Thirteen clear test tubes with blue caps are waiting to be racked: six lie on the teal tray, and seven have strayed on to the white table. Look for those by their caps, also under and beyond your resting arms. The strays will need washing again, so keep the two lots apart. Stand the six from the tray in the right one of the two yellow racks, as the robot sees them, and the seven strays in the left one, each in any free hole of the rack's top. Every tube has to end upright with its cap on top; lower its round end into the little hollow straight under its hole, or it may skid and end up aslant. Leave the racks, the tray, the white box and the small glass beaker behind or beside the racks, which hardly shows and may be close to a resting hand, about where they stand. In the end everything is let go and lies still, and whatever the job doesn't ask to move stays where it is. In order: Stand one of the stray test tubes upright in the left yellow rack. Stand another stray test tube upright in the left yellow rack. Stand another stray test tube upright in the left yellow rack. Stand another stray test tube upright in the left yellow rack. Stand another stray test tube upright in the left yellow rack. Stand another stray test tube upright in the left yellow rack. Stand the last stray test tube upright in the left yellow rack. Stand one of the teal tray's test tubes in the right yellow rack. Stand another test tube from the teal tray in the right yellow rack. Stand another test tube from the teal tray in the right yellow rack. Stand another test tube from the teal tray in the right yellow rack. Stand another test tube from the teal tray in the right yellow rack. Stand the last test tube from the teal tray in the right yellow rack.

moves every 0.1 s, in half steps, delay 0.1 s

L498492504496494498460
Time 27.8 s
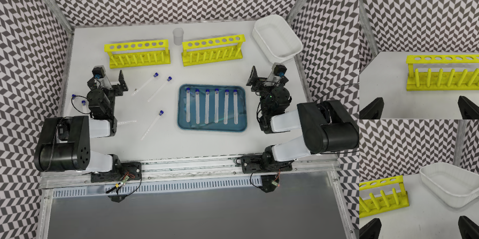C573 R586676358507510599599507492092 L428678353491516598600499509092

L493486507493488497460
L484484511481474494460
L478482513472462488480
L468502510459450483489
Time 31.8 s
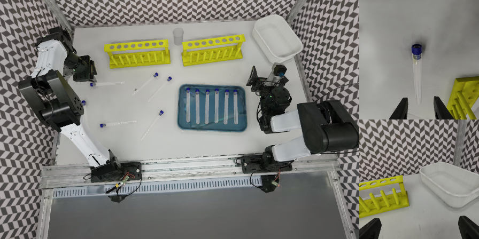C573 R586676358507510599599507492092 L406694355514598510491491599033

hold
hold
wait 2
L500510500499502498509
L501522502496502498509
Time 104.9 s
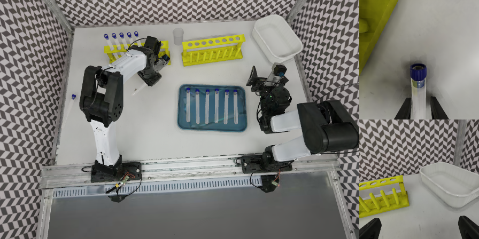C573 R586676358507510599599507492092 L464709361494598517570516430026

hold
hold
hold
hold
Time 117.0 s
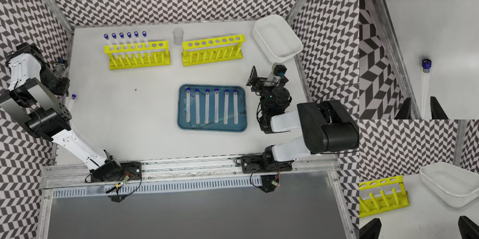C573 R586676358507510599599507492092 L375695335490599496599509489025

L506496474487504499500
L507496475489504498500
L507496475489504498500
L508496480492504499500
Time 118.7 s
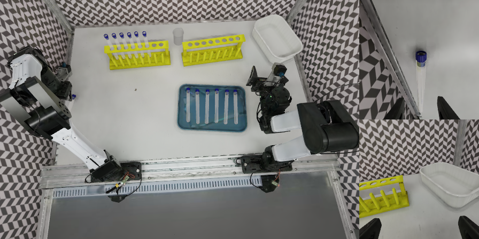C573 R586676358507510599599507492092 L376700331494599487599504485042

L498566504491502494500
L498550504495502496500
L500534503
L500526503
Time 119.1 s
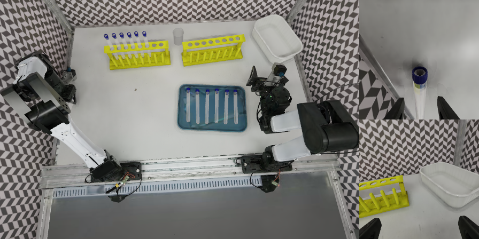C573 R586676358507510599599507492092 L376706332495599484599502485042

L501524502
L503522498
L503522498
L503522498
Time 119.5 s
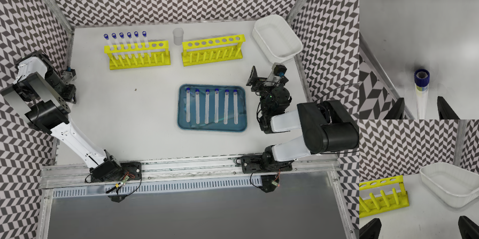C573 R586676358507510599599507492092 L376707332495599485599503485042

L503520498
L503514498
L502506499
hold
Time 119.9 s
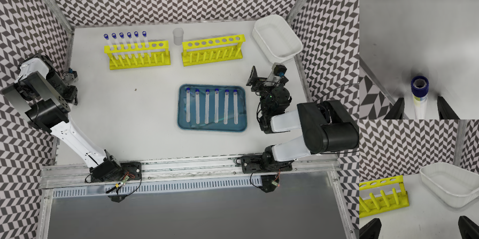C573 R586676358507510599599507492092 L376709331496598483599501484042

hold
hold
hold
L501500502500500500460
L501500502500500500460
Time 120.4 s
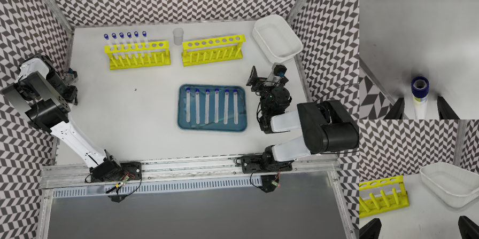C573 R586676358507510599599507492092 L376709332496599483599501484021

L501500502500500500480
L500500500500500500486
L503478505503500500486
L506458508506500501486
L522422521517498500490
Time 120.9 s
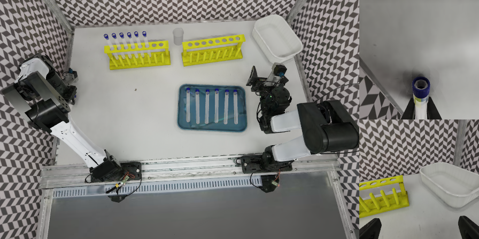C573 R586676358507510599599507492092 L376709331496598483599501484015

L536386534528498502490
L571360570554496501490
L599354596573494500490
L629368607586492494490
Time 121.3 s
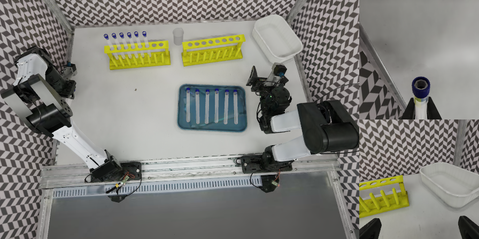C573 R586676358507510599599507492092 L384694338494600500599506484015

L641384614592492489490
L644386619599490484490
L644376626603490484490
L644360629607488481490
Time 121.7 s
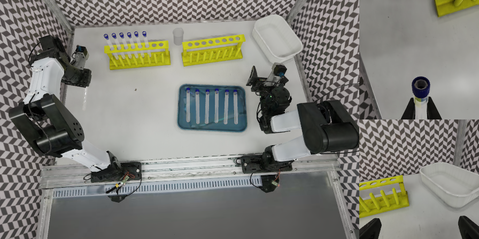C573 R586676358507510599599507492092 L408682350499593537599506486015

L645350630611486481490
L643350624609484477490
L643350620608484476490
L634346611606480477490
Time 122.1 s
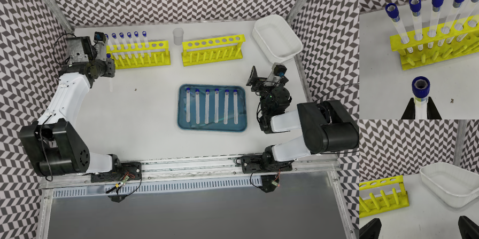C573 R586676358507510599599507492092 L435671364506570571599504488015

L629340600606478477490
L613338592600476479490
L597348586591474480490
L568382577572476484490
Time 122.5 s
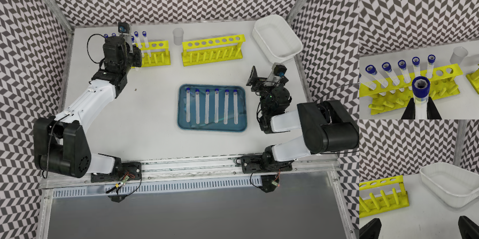C573 R586676358507510599599507492092 L459659376507539592600502492015

L551402569558478489490
L529416558545482491490
L514428548533486491490
L503434532526490492490
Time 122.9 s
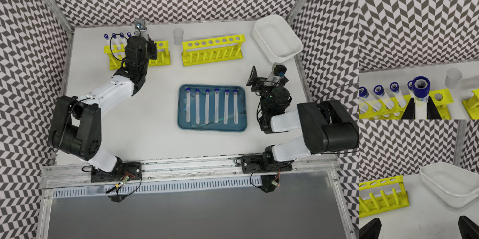C573 R586676358507510599599507492092 L467659384501527596600503498015

L501436522523494491490
L500434514521496492490
L502434513521496492490
L502436513521496492490
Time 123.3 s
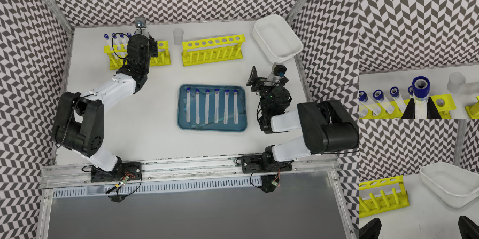C573 R586676358507510599599507492092 L466659385499527596600504500015

L504436512521498492490
L504444509519498492490
L503460505513500494490
L501476502508500497490
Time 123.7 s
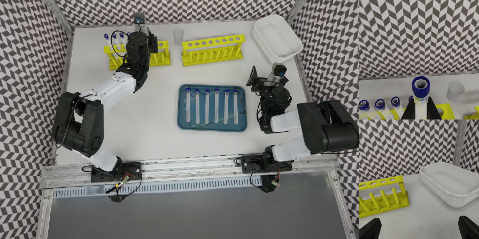C573 R586676358507510599599507492092 L467652387499519598600501501015

L500488500
L499494498
L499496498
hold
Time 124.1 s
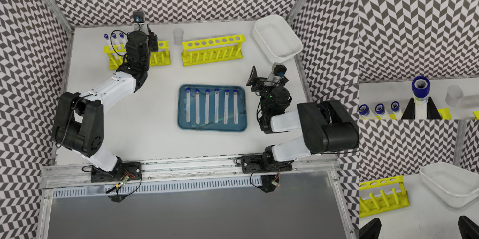C573 R586676358507510599599507492092 L467651387499518598600500501015

hold
L506500513
L512504528
L519514545
L523538557
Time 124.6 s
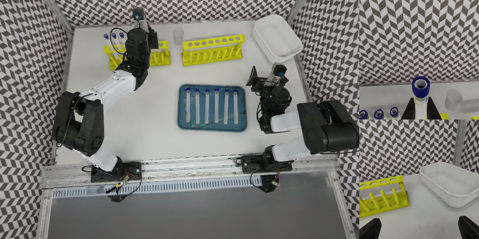C573 R586676358507510599599507492092 L468647391499514599600499501015

L516566537492500503490
L508576514492500503490
L500574500
L499580496
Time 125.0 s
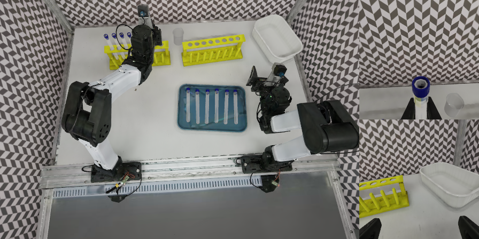C573 R586676358507510599599507492092 L470653395499515599600499501015

L499592498494500502490
L500598500492500503490
L500596500494500502490
L497590500
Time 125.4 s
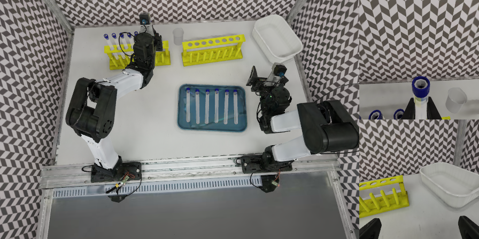C573 R586676358507510599599507492092 L470662395499516599600500501015

L496588498
L496588498
L498576501
L500568507
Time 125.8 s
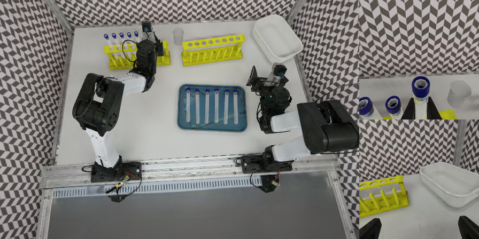C573 R586676358507510599599507492092 L470671396499516599600500501015

L498552504
L497540502
L497530500
L497528500
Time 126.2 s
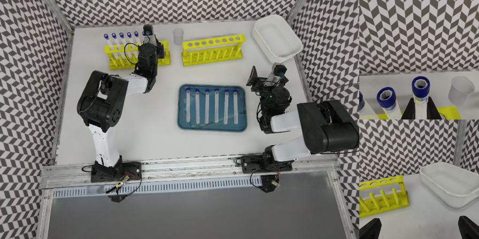C573 R586676358507510599599507492092 L470674396499515599600500501015

L497530500
L494532499494500502490
L497530500494500502490
L499524498
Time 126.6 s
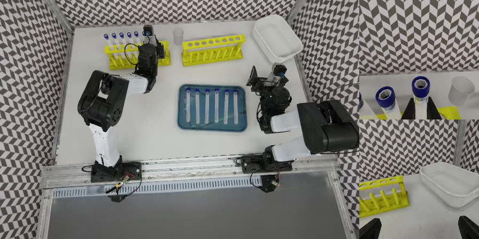C573 R586676358507510599599507492092 L470676396499516599600500501015

L500514497
L499508496
L499506496
L499506496
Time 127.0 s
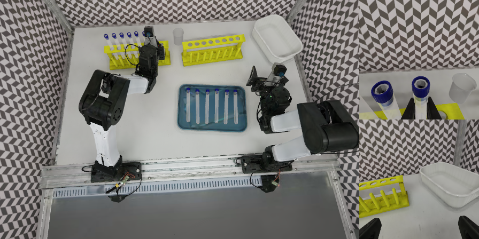C573 R586676358507510599599507492092 L470677396499517598600500501015

hold
hold
hold
R496494501496500501460 L500502500498500501514
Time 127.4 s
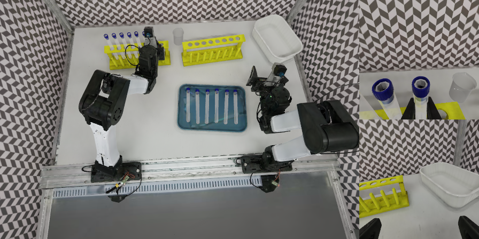C573 R586676358507510599599507492092 L470677396499517599600500501015

R491488501494498502460 L500502500498500501511
R488490496480498502460 L501480484502500499509
R478498493468496503480 L501458467503500498500
R474518487452496504488 L487442433
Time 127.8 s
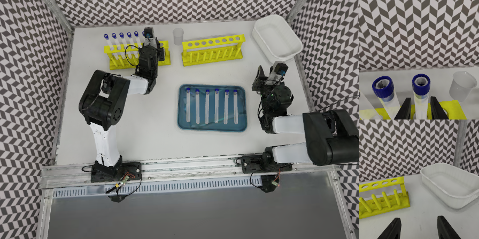C573 R585671358506512599599508493034 L470680394499519598600501501026

R473544480436496503500 L477414408505496497500
R472570471421496502500 L439412396504492495500
R471582462411496502500 L407430395499486496500
R466584451403496502500 L375456392492482499500
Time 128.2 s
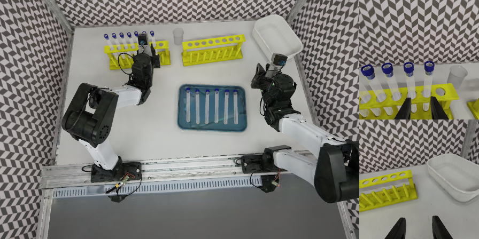C573 R579671357501536593600508495033 L463669378498518598600499502026

R463582440396496502500 L359474389487480499500
R458582429386494502500 L358480387486482500500
R455586419377492503500 L364482386483486500500
R453586406375492502500 L370490388481488501500
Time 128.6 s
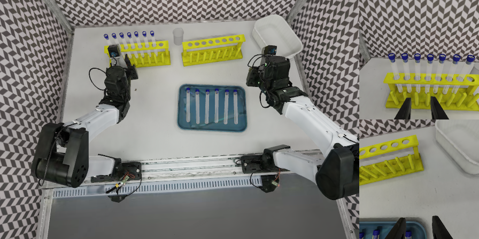C573 R572676355497573568600508496033 L438663359484522596599498517026

R455580395373492504500 L377500391478492501500
R461570393385494503500 L399512405477496502500
R468558398398496501500 L420520417474500501500
R479552404422498501500 L456526441476506500500
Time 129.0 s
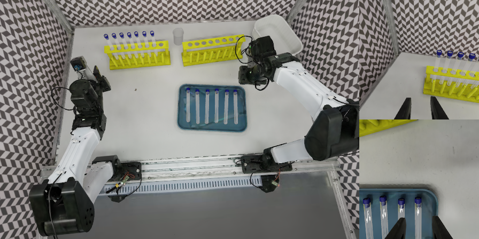C573 R565687348494597522600507496033 L415658343473525593596498528026

R489548418441498500500 L476526456478510501500
R497530436463500499500 L498520477484512499500
R497516458476500500500 L509512489490510500500
R497506468483500500500 L511502495494508502500
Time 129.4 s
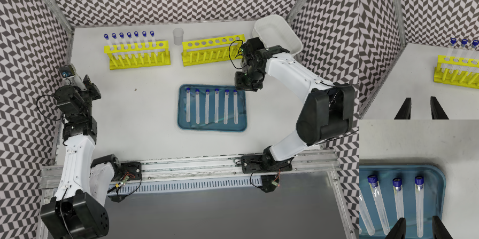C573 R564692341494600504600506495033 L411662338475534591596498527026

R498506472484500499500 L508494497498506504500
R499506474486500498500 L506490498501506504500
R498506477487500499500 L506488498502504503500
R499504481490500500500 L504486499
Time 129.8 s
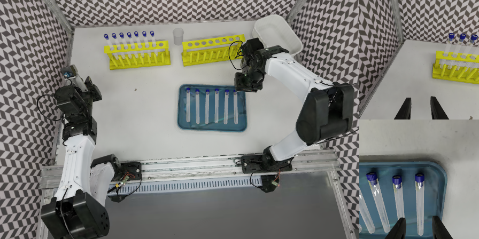C573 R564692339494600501600506495033 L412663338477535591597499525026

R499500488493500500500 L502490499
R500500493 L501494502
L500494503
L500494503
